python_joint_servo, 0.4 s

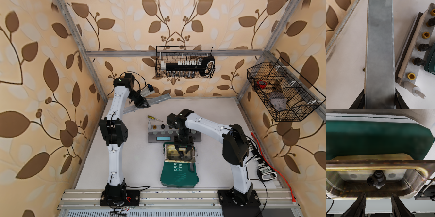R joints 47 118 101 -85 -12 48, 213 -28 115, -29 0 -96, -3 -100 1, 40. L joints -4 132 144 -85 30 56, 482 186 223, 22 -52 -82, -91 -42 3, 38. Camera -144 71 879, 67 1 -75, 0 -100 -1
right.servo_j([0.819, 2.061, 1.770, -1.482, -0.204, 0.836])
right.gripper.move(0.040)
left.servo_j([-0.073, 2.303, 2.513, -1.478, 0.529, 0.979])
left.gripper.move(0.038)

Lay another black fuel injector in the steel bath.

right.servo_j([0.815, 2.035, 1.802, -1.529, -0.205, 0.843])
right.gripper.move(0.041)
left.gripper.move(0.000)
